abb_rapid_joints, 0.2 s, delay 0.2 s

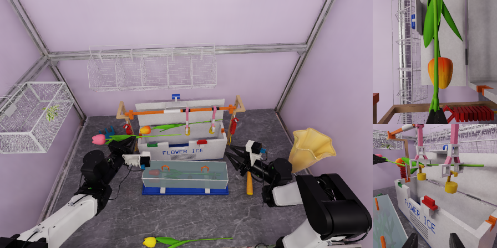R joints 0 95 21 82 -52 6, 344 -177 187, 62 78 9, 78 -62 0, 35. L joints -9 72 31 38 15 90, 387 194 237, 91 -41 -6, -6 2 -100, 2. Camera -62 11 809, 67 -3 -74, -5 -100 -1
T_ROB_R: MoveAbsJ [0.0,94.9,20.8,82.3,-51.6,6.3], vmax, fine, tool0;
T_ROB_R: g_MoveTo 35.4;
T_ROB_L: MoveAbsJ [-9.1,72.4,31.2,37.9,14.8,90.5], vmax, fine, tool0;
T_ROB_L: g_MoveTo 2.1;

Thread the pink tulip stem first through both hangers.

T_ROB_R: g_MoveTo 36.4;
T_ROB_L: MoveAbsJ [-9.4,71.4,31.6,40.3,14.4,90.0], vmax, fine, tool0;
T_ROB_L: g_MoveTo 0.0;
